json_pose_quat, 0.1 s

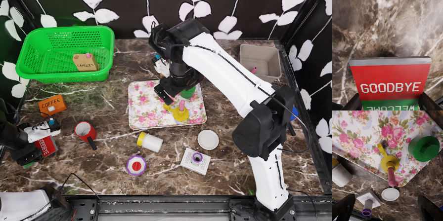R 343 -50 158, 3 -4 -100, 63 -77 5, 91. L 190 426 52, 0 0 -100, -83 -57 0, 75. Camera -3 -2 719, 45 -1 -89, 0 -100 1
{"right": {"position": [0.343, -0.050, 0.158], "rotation": [0.023, 0.942, 0.335, 0.008], "gripper": 0.091}, "left": {"position": [0.190, 0.426, 0.052], "rotation": [0.001, 0.885, -0.466, 0.001], "gripper": 0.075}}

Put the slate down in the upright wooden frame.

{"right": {"position": [0.345, -0.035, 0.160], "rotation": [0.083, 0.906, 0.414, 0.033], "gripper": 0.093}, "left": {"position": [0.202, 0.425, 0.062], "rotation": [-0.005, 0.887, -0.462, -0.006], "gripper": 0.064}}
